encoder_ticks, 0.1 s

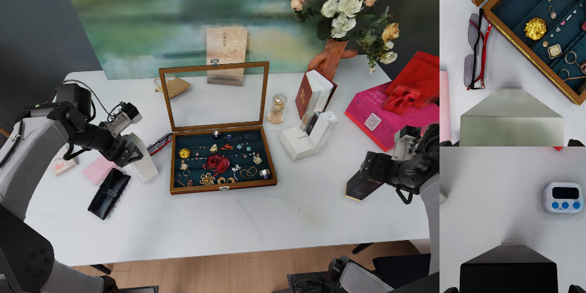R joints -38 66 54 -44 -5 -8, 250 -447 159, 49 -25 -84, -46 -89 -1, 84. L joints 4 95 85 -60 23 44, 375 244 174, 33 -35 -88, -71 -71 2, 85. Camera -13 0 696, 58 -3 -82, -7 -100 -2
1619,2801,2666,1544,1990,1952,84,2090,3124,3013,1366,2306,2554,85

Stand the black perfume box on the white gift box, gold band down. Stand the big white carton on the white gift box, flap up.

1620,2801,2666,1544,1990,1953,44,2090,3124,3016,1364,2305,2554,46
